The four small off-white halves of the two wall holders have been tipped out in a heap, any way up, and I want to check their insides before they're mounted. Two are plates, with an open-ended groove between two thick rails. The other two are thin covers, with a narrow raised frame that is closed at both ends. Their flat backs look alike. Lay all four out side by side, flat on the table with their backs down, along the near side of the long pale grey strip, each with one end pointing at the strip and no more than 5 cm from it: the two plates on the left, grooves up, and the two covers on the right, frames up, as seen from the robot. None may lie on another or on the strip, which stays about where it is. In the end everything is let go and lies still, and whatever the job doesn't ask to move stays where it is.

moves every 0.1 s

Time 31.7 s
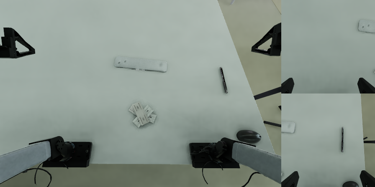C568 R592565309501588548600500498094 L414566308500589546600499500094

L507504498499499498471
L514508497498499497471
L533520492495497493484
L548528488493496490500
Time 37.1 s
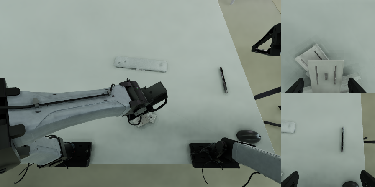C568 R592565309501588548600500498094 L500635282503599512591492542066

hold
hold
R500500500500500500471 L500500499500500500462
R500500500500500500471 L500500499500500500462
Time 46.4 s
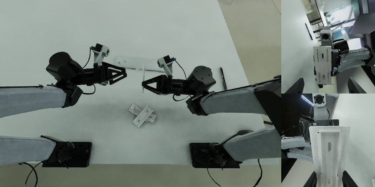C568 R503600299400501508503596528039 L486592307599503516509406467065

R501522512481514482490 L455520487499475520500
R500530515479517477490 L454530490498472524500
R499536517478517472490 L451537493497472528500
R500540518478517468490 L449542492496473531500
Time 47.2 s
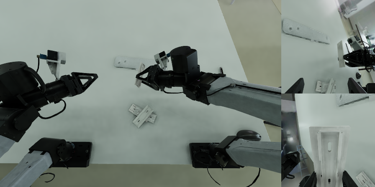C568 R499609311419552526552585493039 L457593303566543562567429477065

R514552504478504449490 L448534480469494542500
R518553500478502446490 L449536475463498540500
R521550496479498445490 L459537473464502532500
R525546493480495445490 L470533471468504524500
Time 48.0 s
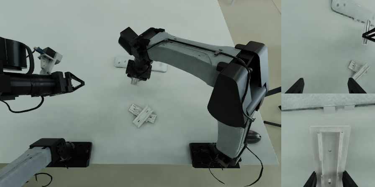C568 R497628319484599506597516485039 L441601298536584539592461500065

R531538480490496477490 L498507491494501502500
R524532485493497485490 L498506492495501502500
R517524488495498489490 L499505494495501501500
R514521489495498491490 L499504497497501501500
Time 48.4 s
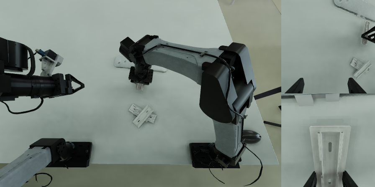C568 R501635317495600502599505486039 L440602296535587536593462501065

R511516491496498493490 L500502499
R511515491496498493490
R511513490496498493490
R510512491496498493490
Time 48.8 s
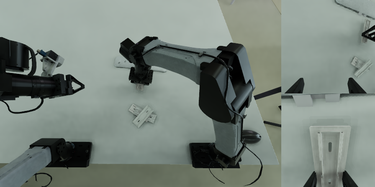C568 R501636317495600503599505486039 L440603296535587534593463501065

R510511491495498493490
R511511490495498493490
R510510491495499494490
R508505493497499496490
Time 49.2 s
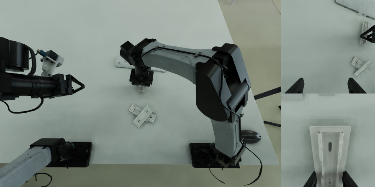C568 R503639316499600500599501487039 L440603296535587535593463501065

R505501496498500497490
R503500497
R501500498
hold
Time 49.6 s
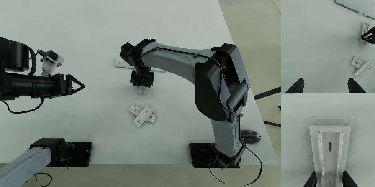C568 R504639314502600498599498488039 L440603296535587535593463501065

hold
R498499502
R498499502
R498498502
R498498502
R499499502
hold
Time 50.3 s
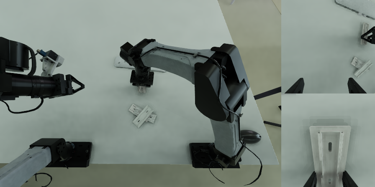C568 R504639315501600498599498488039 L440603296535587535593463501065

hold
hold
R500500500500500501514 L507502498500502501500
R500500500500500501512 L513504495499505502500
R500498500500500501509 L531510487497513505500
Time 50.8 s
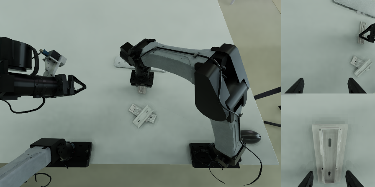C568 R504639315501600498599498488051 L443603296535587533593464496065

R500497500 L544516480495519508500
R499490500 L557523473493525513500
R499484500 L560529471493526517500
R506470498499499501500 L562530471495525520500
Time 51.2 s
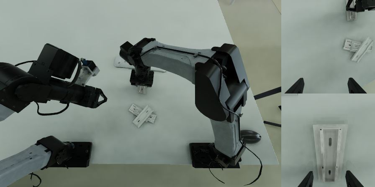C568 R503638315501600498599498488051 L464609286533593515590473467065

R514458495498498502500 L562527475499523521500
R537454486496494506500 L564524478504520520500
R557449480495491511500 L564525479508517519500
R573450476497490515500 L559524480511513517500
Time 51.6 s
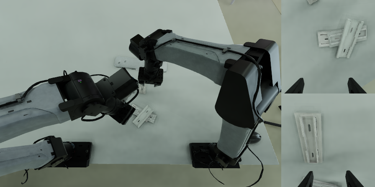C568 R516628311498600494599501490051 L489617275518598508579491440065

R573455476499489518500 L554522483513509514500
R568462475504489520500 L537517491512504510500
R563466475509490522500 L524512496510501507500
R562467476516493522500 L506508502507498505500
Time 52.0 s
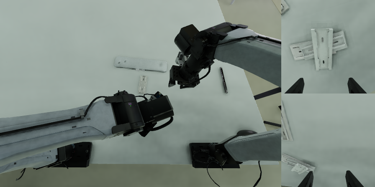C568 R543616304482598495598517491051 L504622270512598516573502432065

R560465479523495521500 L498505504505497505500
R555467483528497517500 L494505504503497505500
R550469485531499513500 L494505502502498505500
R534477490527498508500 L493506500501499505500
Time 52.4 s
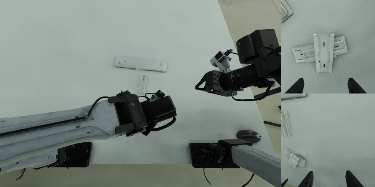C568 R565607297469593521594534490051 L505622271511598519575504434065

R521484494522496505500 L492506499501499505500
R505491500514494503500 L492505499500500504500
R498495502509494503500 L493504499500500503500
R495496503506495503500 L494503499
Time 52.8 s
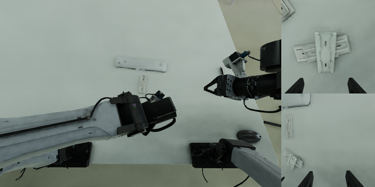C568 R569604295467589531593536495051 L504622271509598520575507434065

R495497503506496503500 L495503499
R496497503505497503500 L496503499
R496497503505497502500 L497503499
R497496502504498502500 L498503499
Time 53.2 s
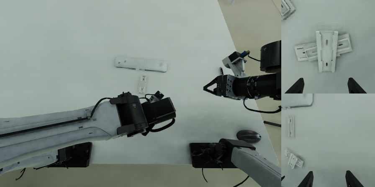C568 R568604296465588532593537498051 L503623271508598520575507434065

R497497502503498501500
R498498501
hold
hold
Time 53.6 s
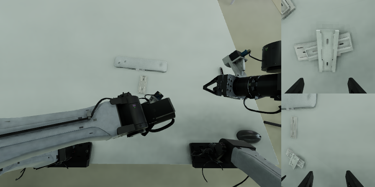C568 R567603296464587534592538500051 L503623271507598520575508434065

hold
L502508502501500499500
L503516504502500499500
L506528507504501498500
L509535510505501496500
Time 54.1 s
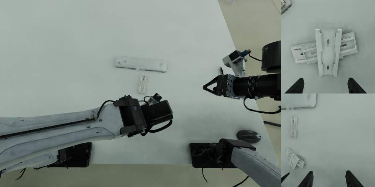C568 R567603296464587534592538500051 L502629271506598520575509434065

L511531511505501496500
L513523511504501495500
L515511511504501494500
L512507509503501495500
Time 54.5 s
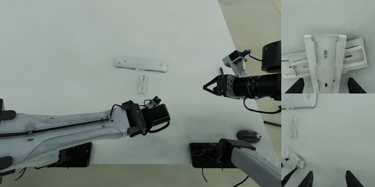C568 R567603296464587534592538500051 L503637273508597522574509434065

L508503507502501497500
L505502506
L503500505
L502499504
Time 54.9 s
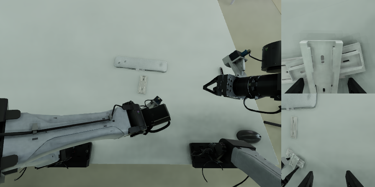C568 R567603296464587534592538500051 L505638273510597523574509433065

L502500504
L502500505
L501500504
L501499503
L501499502
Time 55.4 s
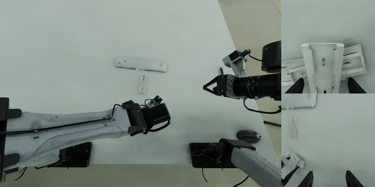C568 R567603296464587534592538500051 L505638274510597524574509433065

hold
hold
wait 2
L501499500500500499462
L501499500500500500462
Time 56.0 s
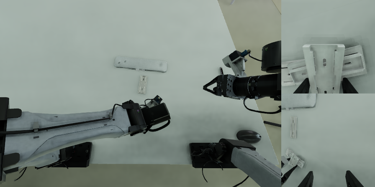C568 R568603296464587534592538500051 L505638274510597524574509433044

L501499500500500500479
L501499499500500500489
L501500499500500500489
L500500499500500500489
L501499499
L501499499
L500500499
hold
L500498500
L500496500
L500489500
L501482500
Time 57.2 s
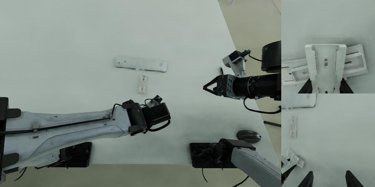C568 R568603296464587533592538500051 L505637274509597524574509433040

L497473511498495500490
L493465523496491501490
L484471547492480502490
L476482564487473504490
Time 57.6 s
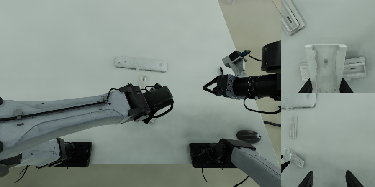C568 R568603296464587533592538500051 L504628286507597523582508443040

L469498571483469505490
L465510568480469505490
L467510560480471502490
L472505557482473499490
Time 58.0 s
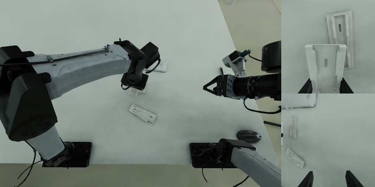C568 R568603296464587533592538500051 L494630314499599510596504474040

L482513536486481498490
L489524516489488498490
L494528494491495500490
L501526488493498499490
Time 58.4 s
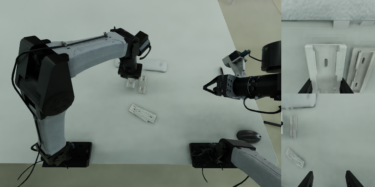C568 R568603296464587533592538500051 L490635324499600503599502487040

L501520490496499499490
L502516492497499499490
L502512494497499499490
L502509494497499499490
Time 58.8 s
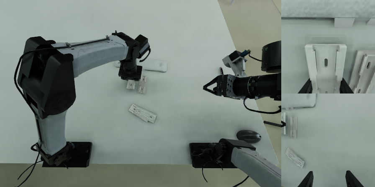C568 R568603296464587533592538500051 L490638324499600502599501488040

L502508493497499499490
L501506492497499499490
L501506492497499499490
L500506491496500499490
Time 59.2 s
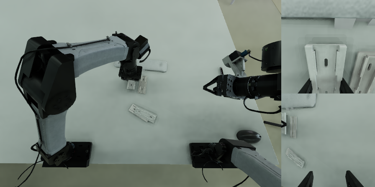C568 R568603296464587533592538500051 L490639323499600502599501488040

L501505493497500500490
L501503495
L501502497
L500501498
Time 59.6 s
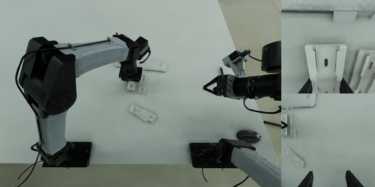C568 R568603296464587533592538500051 L490640322500600500599500488040

hold
hold
hold
hold
R493504497500496499515 L499500499500500500514
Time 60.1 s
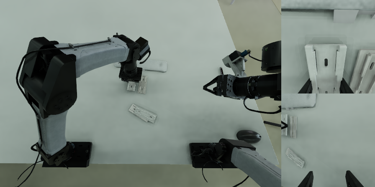C568 R568603296464587533592538500054 L490640322499600500599501488041

R485507494499491497515 L500500500500500500512
R464517485496477492509 L500498500500500500509
R449526477494466488500 L500496500
R438535471491457483500 L500489500
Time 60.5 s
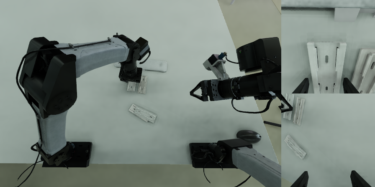C568 R554607291463591520591532524066 L490640322499600499599501488051

R437540469491454479500 L500482501
R436541471495452476500 L493466497500500497500
R435536475500452476500 L486452495500500495500
R435531481505456479500 L464443484500499490500
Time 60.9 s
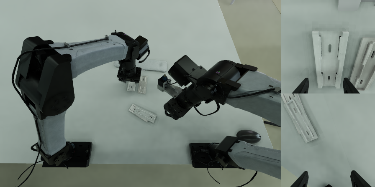C568 R531620278483598493571517569066 L488635319499600496599500488051

R437529484508459481500 L444439475500499486500
R455523490509470486500 L429443469502497482500
R470516494508479490500 L431448471506497479500
R489508500506490494500 L437452471513496477500
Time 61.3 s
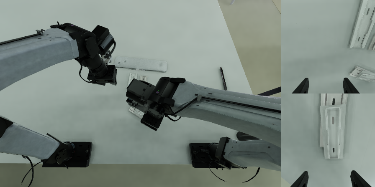C568 R514627272498600496545505589066 L464619308514599496599486497051

R498503504504495496500 L442453472520495477500
R502502504502498497500 L448456477526493479500
R503502502501498498500 L453458481530492482500
R503502501 L468468490527495488500
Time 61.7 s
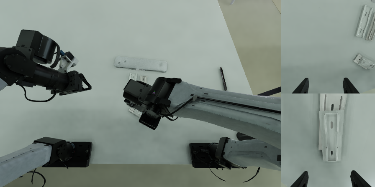C568 R513627273499600498544502590066 L443607297530593520595468507051

R504503500 L480477496522497492500
R504503500 L493486503515501495500
R503503500 L500491506510503497500
R503502499 L501492508508503498500
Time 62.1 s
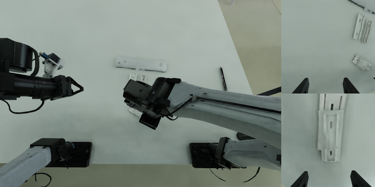C568 R514628274500600499543501590066 L440605294533590530593464506051

R502502499 L501492509508503499500
R502501499 L501492509508502499500
R502501498 L500492509508502499500
R502501499 L500493507507501499500
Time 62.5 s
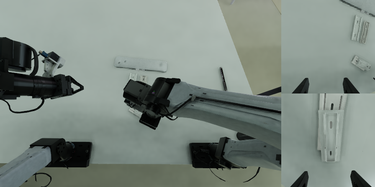C568 R514628274500600499542501591066 L440604296534588532593463503051

R502501499 L500495504505501499500
R502501499 L501497502
R502501498
R502501498
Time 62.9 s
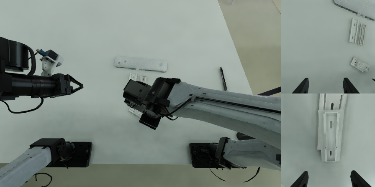C568 R514628274500600499542501591066 L440602297535587535593462500051

R502501499
hold
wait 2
R500506501
R501513502501500501500
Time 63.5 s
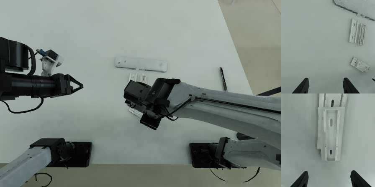C568 R515629273501600498542501591066 L440602297535587535592462500051

R500523503
R498529505501499503500
R494526507502500504500
R492521508502500505500
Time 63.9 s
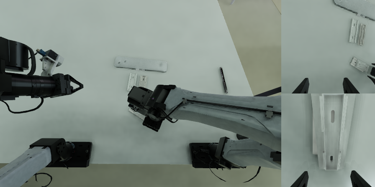C568 R518637272503600497542501591066 L440602297535587535592462500051

R489512509503500505500
R490509508502500505500
R492505507502500504500
R494503505501500503500
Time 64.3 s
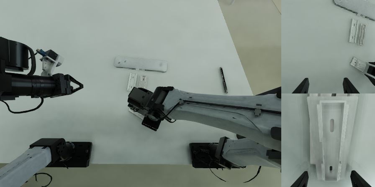C568 R516640273501600498542501591066 L440602297535587535592462500051

R495501505
R495501504
R496501504
R496501504
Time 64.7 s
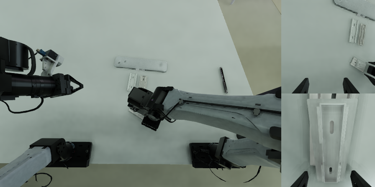C568 R516640274500600499542501591066 L440602297535587535592462500051

R496500504
R497500503
R498500501
R498499501
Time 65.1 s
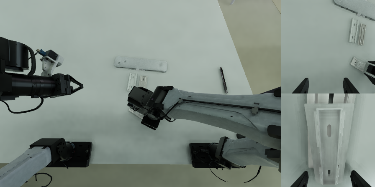C568 R515640274499600499542501591066 L440602296535587535592462500051

hold
hold
hold
R499499500500500500462
R499499500500500500462
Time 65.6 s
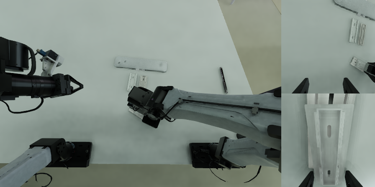C568 R515640274499600499542501591044 L440602296535587535592462501051

R499499500500500500479
R499499500500500500489
R499499500500500500489
R499499500500500500489
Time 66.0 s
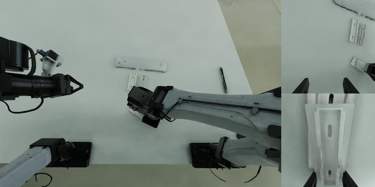C568 R515640274499600499542501591039 L440602296535587535592462501051

hold
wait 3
R501499499
R501497499
R501491499
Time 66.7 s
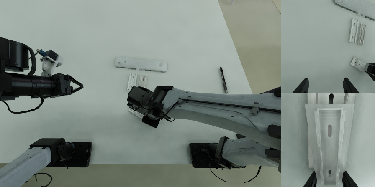C568 R515640274500600499542501591039 L440602296535587535592462501051

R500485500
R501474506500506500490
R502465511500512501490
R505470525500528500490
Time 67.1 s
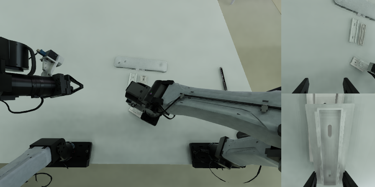C568 R514634277500600499547501588039 L440602296535587535592462501051

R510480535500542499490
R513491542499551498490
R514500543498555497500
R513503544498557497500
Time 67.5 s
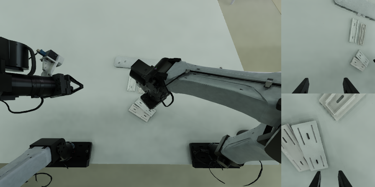C568 R516631291500600499582501557028 L440602296535587535592462501051

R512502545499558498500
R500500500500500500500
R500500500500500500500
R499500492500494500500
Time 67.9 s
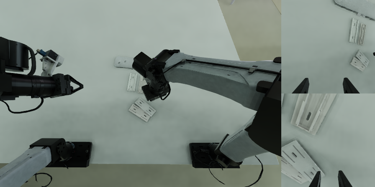C568 R517632296501600497592500539028 L440602296535587535592462501051

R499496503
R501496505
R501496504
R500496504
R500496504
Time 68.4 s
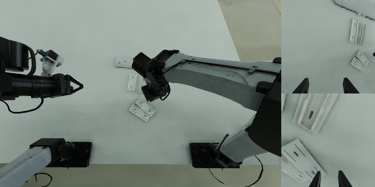C568 R517632296501600497592501539028 L440602296535587535592462501051

R507492503501502502538 L504502499500504502514
R513489502500503504538 L508503498500508503514
R532479500500506509521 L520507496499520507509
R549471495499507513500 L530509494500532511500
